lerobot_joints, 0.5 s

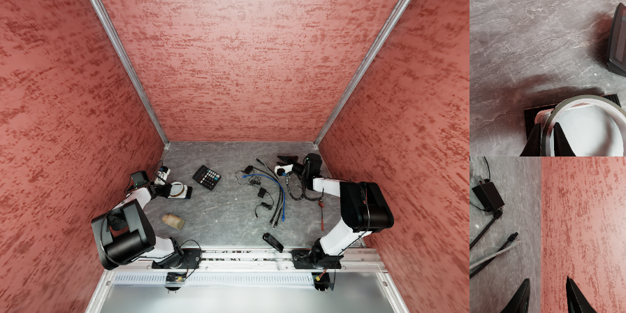R joints -1 101 47 35 -42 -88, 452 -201 157, 71 65 -27, 37 -1 93, 35. L joints 31 87 43 -15 24 34, 326 418 75, 61 -12 -78, -18 -98 1, 12. Camera -54 59 800, 64 -1 -77, 0 -100 1
{"right_j1.pos": -1.3, "right_j2.pos": 101.5, "right_j3.pos": 47.0, "right_j4.pos": 34.9, "right_j5.pos": -41.8, "right_j6.pos": -87.8, "right_grip.pos": 38, "left_j1.pos": 30.9, "left_j2.pos": 86.9, "left_j3.pos": 42.7, "left_j4.pos": -15.2, "left_j5.pos": 24.4, "left_j6.pos": 34.1, "left_grip.pos": 13}

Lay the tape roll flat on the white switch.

{"right_j1.pos": -1.3, "right_j2.pos": 101.5, "right_j3.pos": 47.0, "right_j4.pos": 34.9, "right_j5.pos": -41.8, "right_j6.pos": -87.8, "right_grip.pos": 39, "left_j1.pos": 31.2, "left_j2.pos": 86.3, "left_j3.pos": 43.4, "left_j4.pos": -16.5, "left_j5.pos": 24.6, "left_j6.pos": 34.8, "left_grip.pos": 45}
